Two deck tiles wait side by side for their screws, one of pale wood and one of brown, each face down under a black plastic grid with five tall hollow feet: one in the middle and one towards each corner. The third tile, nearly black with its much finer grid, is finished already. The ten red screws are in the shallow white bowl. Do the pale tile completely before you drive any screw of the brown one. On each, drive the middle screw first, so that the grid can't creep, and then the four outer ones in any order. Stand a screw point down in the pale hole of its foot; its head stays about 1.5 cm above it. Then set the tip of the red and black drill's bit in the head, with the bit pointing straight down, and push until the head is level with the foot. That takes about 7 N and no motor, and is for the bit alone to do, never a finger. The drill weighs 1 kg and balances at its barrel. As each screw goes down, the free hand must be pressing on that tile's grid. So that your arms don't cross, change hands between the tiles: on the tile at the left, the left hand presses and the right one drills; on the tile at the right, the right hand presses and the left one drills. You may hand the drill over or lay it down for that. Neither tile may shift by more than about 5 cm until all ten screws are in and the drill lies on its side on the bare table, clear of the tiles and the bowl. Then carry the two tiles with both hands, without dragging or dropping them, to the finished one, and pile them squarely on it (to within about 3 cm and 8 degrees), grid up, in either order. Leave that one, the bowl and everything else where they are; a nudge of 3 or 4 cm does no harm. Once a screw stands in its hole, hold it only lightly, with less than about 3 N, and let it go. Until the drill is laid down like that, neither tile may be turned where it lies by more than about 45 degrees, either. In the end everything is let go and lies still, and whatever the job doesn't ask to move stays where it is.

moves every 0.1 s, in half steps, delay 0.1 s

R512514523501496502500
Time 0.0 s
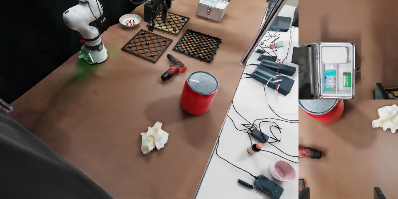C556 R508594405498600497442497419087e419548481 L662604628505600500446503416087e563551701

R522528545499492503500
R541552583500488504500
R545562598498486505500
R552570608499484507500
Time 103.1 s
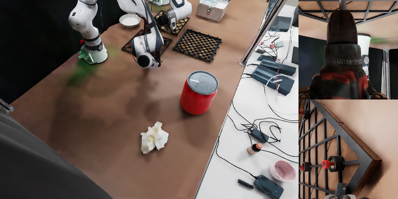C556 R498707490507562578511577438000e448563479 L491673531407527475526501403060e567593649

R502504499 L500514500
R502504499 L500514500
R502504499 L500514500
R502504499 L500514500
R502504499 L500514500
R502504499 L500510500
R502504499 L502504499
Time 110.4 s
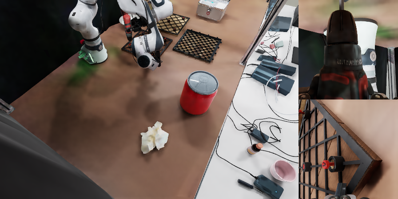C556 R498707490507562578512578438000e448563479 L456668522407529475526500403060e548599642

R502504499 L499484498
R502504499 L500492500
R502504499 L500496500
R502504499
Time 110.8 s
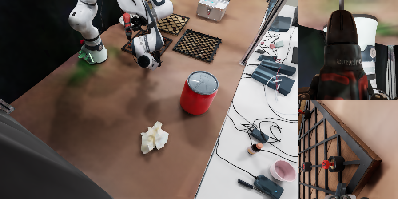C556 R498707490507562578512578438000e448563479 L456666522407528475526501403060e548599642

R502504499
R502504499
R502504499
R502504499
R502504499
R502504499 L500510500
R502504499 L500520500
R502504499 L500526500
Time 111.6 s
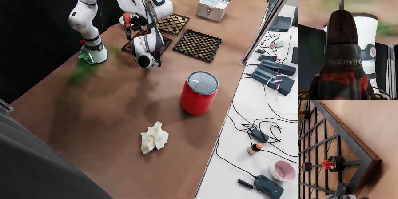C556 R498707490507562578512578438000e448563479 L456667522407527475526501403060e548600642

R502504499 L501522497
R502504499 L498516496
R502504499 L496516495
R502504499 L494520496
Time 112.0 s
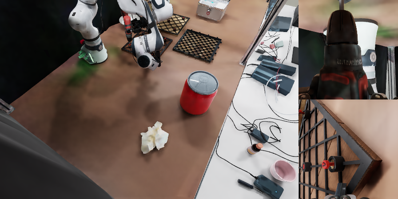C556 R498707490507562578512578438000e448563479 L456670522407527475526501403060e548602641

R502504499 L497528497
R502504499 L500528500
R502504499 L500524500
R502504499 L500516500
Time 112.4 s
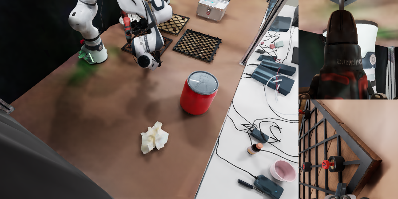C556 R498707490507562578512578438000e448563479 L456673522407526475526501403060e548604640

R502504499 L500514500
R502504499 L501514502
R502504499 L501514502
R502504499 L501514502
R502504499 L500508500
R502504499 L500506500
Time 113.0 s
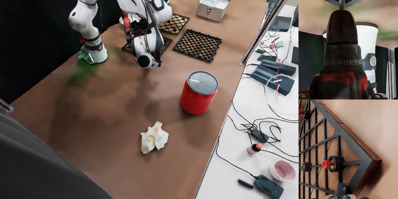C556 R498707490507562578512578438000e448563479 L455674522407527475526501403060e547604640

R502504499 L500506500
R502504499 L501506502
R502504499 L503506501
R502504499 L504480500499496498490
R502504499 L504452498
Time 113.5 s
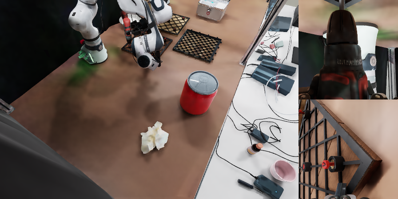C556 R498707490507562578512578438000e448563479 L456674521407527475526500404060e548603641

R502504499 L535436480500490500490
R502504499 L564424461500484504490
R502504499 L592450446500482504490
R502504499 L588474448500484504490
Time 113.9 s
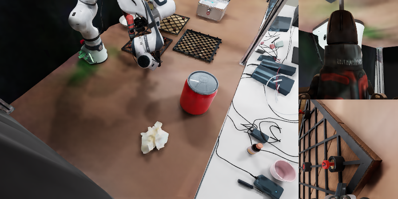C556 R498707490507562578512578438000e448563479 L468666515411529465537500407060e550599642

R502504499 L582482444500484504490
R502504499 L583476440498482505490
R502504499 L587472440497482503490
R502504499 L588472442498482505490
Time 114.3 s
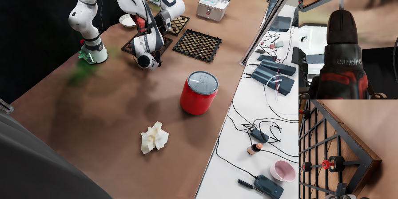C556 R498707490507562578512578438000e448563479 L487666503416530454548500412060e554602642

R502504499 L580478443500484504490
R502504499 L572482446497486503490
R502504499 L544490465497490503490
R502504499 L518496481500494504490
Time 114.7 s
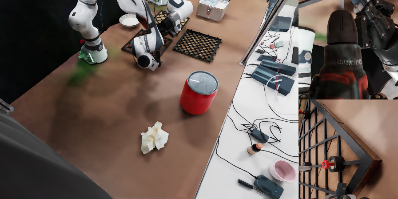C556 R498707490507562578512578438000e448563479 L502667494422529445557500418060e556607641

R502504499 L498492495
R502504499 L498480495
R502504499 L498472496
R502504499 L498474496
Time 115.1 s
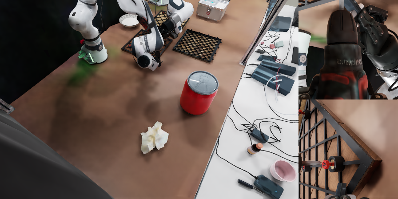C556 R498707490507562578512578438000e448563479 L502669493422530445558501419060e555609640

R502504499 L497476499
R502504499 L497476499
R502504499 L497482499
R502504499 L500492500
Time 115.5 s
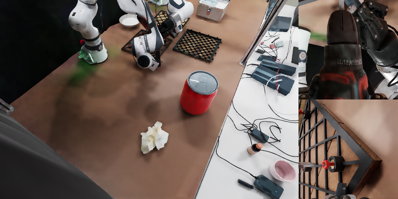C556 R498707490507562578512578438000e448563479 L502666493422528445558501419060e555608641

R502504499
R502504499 L500496500
R502504499
R502504499
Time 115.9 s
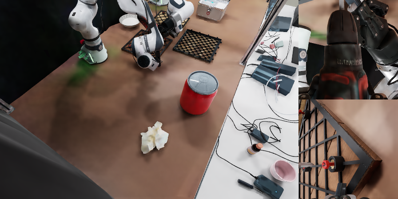C556 R498707490507562578512578438000e448563479 L502666493421528445558501418060e556608641

R502504499
R502504499
R502504499 L501508497
R502504499 L501518497
R502504499 L501524497
R502504499 L499522498
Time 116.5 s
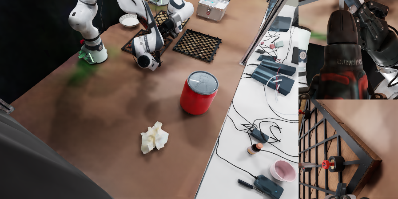C556 R498707490507562578512578438000e448563479 L502669493422528445558501418060e556609640

R502504499 L497516499
R502504499 L498514501
R502504499 L499520503
R502504499 L499526503
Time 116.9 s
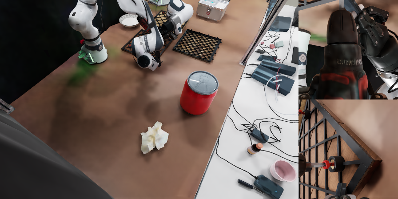C556 R498707490507562578512578438000e448563479 L502671493421528445558501419060e556611640

R502504499 L499526503
R502504499 L500520500
R502504499 L500512500
R502504499 L498512501
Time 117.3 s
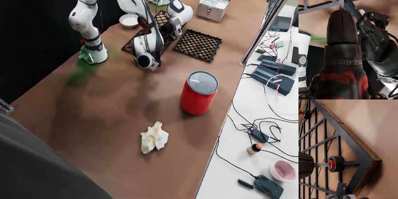C556 R498707490507562578512578438000e448563479 L502673493421527445558501418060e556612640

R502504499 L498512501
R502504499 L498512501
R502504499 L498510501
R502504499 L500510500
R502504499 L500508500
R502504499 L500506500
R502504499 L500504500
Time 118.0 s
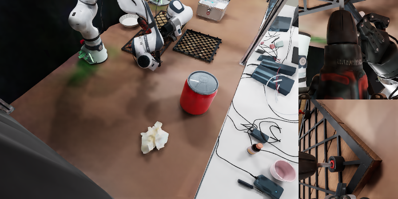C556 R498707490507562578512578438000e448563479 L502674493421528445558501418060e556613640

R502504499 L500504500
R502504499 L500504500
R502504499 L500504500
R502504499 L500504500
R502504499 L500504500
R502504499 L501504502
R502504499 L501504502
R502504499 L502478504
R502504499 L502452505
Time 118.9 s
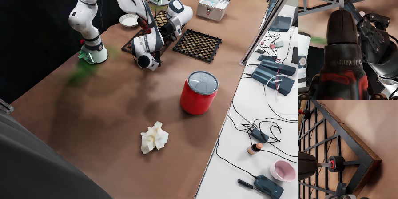C556 R498707490507562578512578438000e448563479 L502674493422528445558501419060e557610641

R502504499 L520434535
R502504499 L536422563
R502504499 L554448592
R502504499 L555472600
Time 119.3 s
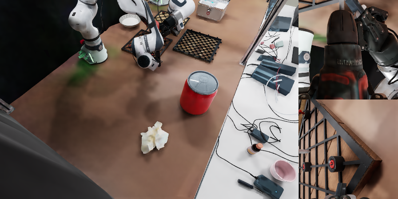C556 R498707490507562578512578438000e448563479 L509665503422530444558501419060e563598646

R502504499 L547482597
R502504499 L546476594496500502490
R502504499 L548470595
R502504499 L549472596
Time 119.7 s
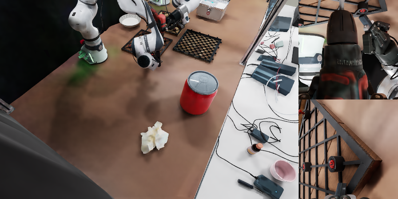C556 R498707490507562578512578438000e448563479 L520666522423531444559500419060e573584658

R502504499 L546478589
R502504499 L542482580
R502504499 L522490549
R502504499 L506498524
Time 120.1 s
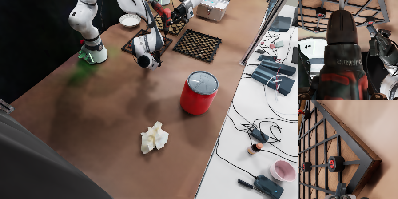C556 R498707490507562578512578438000e448563479 L530666538423530444558500419060e577575668

R502504499 L495494502
R502504499 L497486497
R502504499 L498476496
R502504499 L498476496
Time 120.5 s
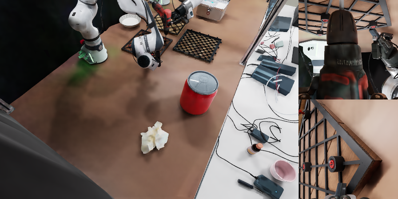C556 R498707490507562578512578438000e448563479 L529668539423530444558500419060e578575668

R502504499 L497480499
R502504499 L497480499
R502504499 L497484499
R502504499 L500492500
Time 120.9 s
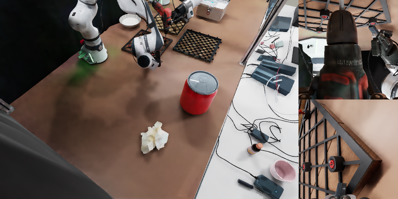C556 R498707490507562578512578438000e448563479 L529666538422529444558500419060e577574669

R502504499
R502504499
R502504499
R502504499
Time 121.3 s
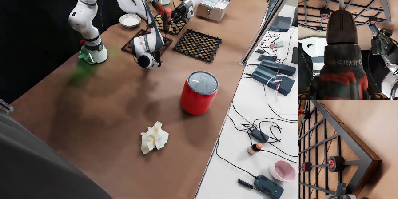C556 R498707490507562578512578438000e448563479 L529666539422528444558500419060e578575669

R502504499
R502504499
R502504499
R502504499 L500510500
R502504499 L498522501
R502504499 L498528501
R502504499 L499526498
R502504499 L498518496
R502504499 L497518499
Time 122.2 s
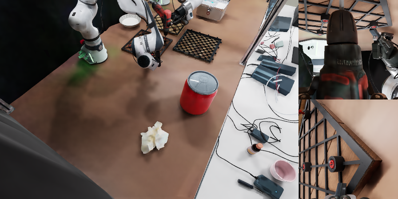C556 R498707490507562578512578438000e448563479 L529670539422528444558500419060e579577668

R502504499 L496522502
R502504499 L496526502
R502504499 L498528501
R502504499 L500524500
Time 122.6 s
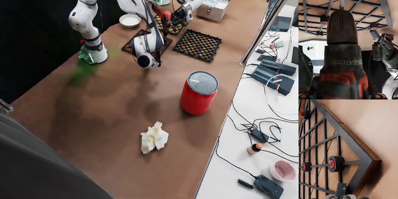C556 R498707490507562578512578438000e448563479 L528673539422528444558500419060e579578667

R502504499 L500516500
R502504499 L498510501
R502504499 L498510501
R502504499 L499510503
R502504499 L499510503
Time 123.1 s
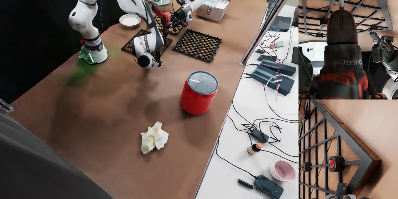C556 R498707490507562578512578438000e448563479 L528674539422528444558500419060e580579666

R502504499 L501506502
R502504499 L501506502
R502504499 L501506502
R502504499 L501506502
R502504499 L501506502
R502504499 L503480503504500494490
R502504499 L506454504509500490490
R502504499 L547442518519498479490
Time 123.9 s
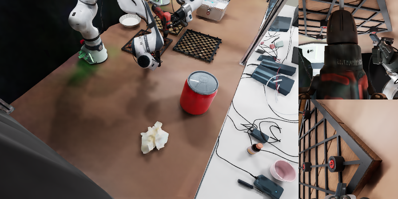C556 R498707490507562578512578438000e448563479 L529673539423533445558500419060e577575668

R502504499 L586440532523496472490
R502504499 L618478544523496472490
R502504499 L616504545521500478490
R502504499 L610520541519500479490
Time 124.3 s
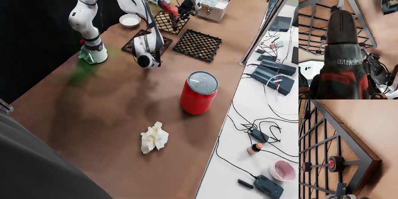C556 R498707490507562578512578438000e448563479 L550669547434556450561501421060e571565675

R502504499 L613512538521498478490
R502504499 L611504538521498478490
R502504499 L609508539521498478490
R502504499 L615512537520498476490
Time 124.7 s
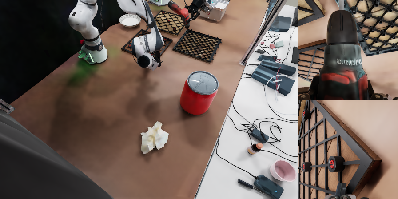C556 R498707490507562578512578438000e448563479 L575674556446573459562502422060e571564677

R502504499 L613510538520498476490
R502504499 L613508538521498478490
R502504499 L615510537519496479490
R502504499 L616514536520498476490
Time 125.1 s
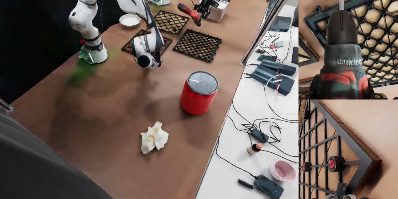C556 R498707490507562578512578438000e448563479 L599679565460587469564503423060e573566677

R502504499 L616512536520498476490
R502504499 L614508535520498476490
R502504499 L615510537520496476490
R502504499 L617512538520496476490
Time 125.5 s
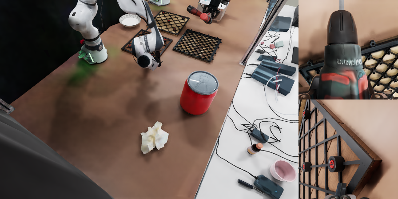C556 R498707490507562578512578438000e448563479 L624684574477596482566502425060e577570674

R502504499 L616510536520498476490
R502504499 L618510535520498476490
R502504499 L619510537520496476490
R502504499 L616510536520496476490
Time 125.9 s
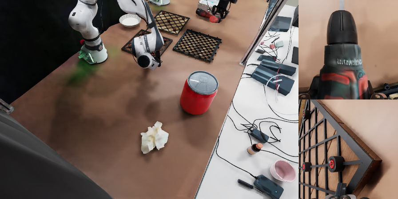C556 R498707490507562578512578438000e448563479 L648689582494600497568501426060e581577669

R502504499 L616510536520496476490
R502504499 L616518534522498475490
R502504499 L614528531522498475490
R502504499 L585550515517498479490
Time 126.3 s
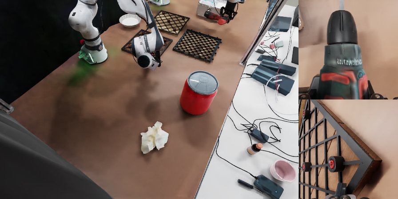C556 R498707490507562578512578438000e448563479 L671696591512599512569501428060e585588664

R502504499 L557564501512498484490
R502504499 L525548493507498490490
R502504499 L516522491503498492490
R502504499 L509496496
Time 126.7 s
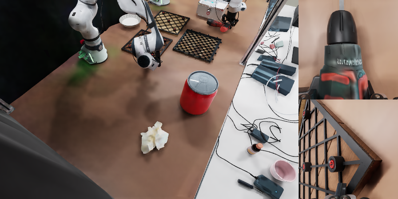C556 R498707490507562578512578438000e448563479 L678709591518597518570500429060e588600659

R502504499 L506494499
R502504499 L504500498
R502504499 L504502498
R502504499 L504500498
